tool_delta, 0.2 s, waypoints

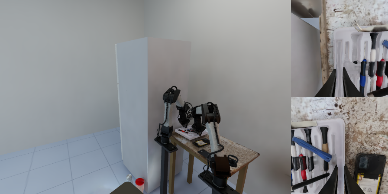R 473 617 1109, 27 95 18, 51 2 -86, 13. L 390 617 1257, 28 94 18, 50 1 -86, 15. Camera 648, 0 24 97, 100 0 0

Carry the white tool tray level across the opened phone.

R499502504499500500494 L498501502499499499494
